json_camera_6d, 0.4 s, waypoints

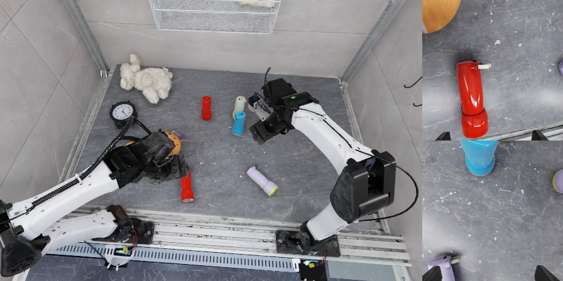R 184 -29 824, -11 24 96, 83 -50 22, 78. L -105 100 756, 38 20 90, 91 -27 -33, 69. Camera 840, 1 -50 -87
{"right": {"position": [0.184, -0.029, 0.824], "rotation": [-0.539, -0.831, 0.141, 0.835, -0.504, 0.223], "gripper": 0.078}, "left": {"position": [-0.105, 0.100, 0.756], "rotation": [-0.175, -0.943, 0.284, 0.907, -0.267, -0.326], "gripper": 0.069}}

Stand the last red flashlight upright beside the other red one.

{"right": {"position": [0.165, 0.006, 0.817], "rotation": [-0.640, -0.652, 0.406, 0.768, -0.546, 0.333], "gripper": 0.079}, "left": {"position": [-0.116, 0.170, 0.771], "rotation": [-0.156, -0.858, 0.489, 0.902, -0.325, -0.283], "gripper": 0.070}}
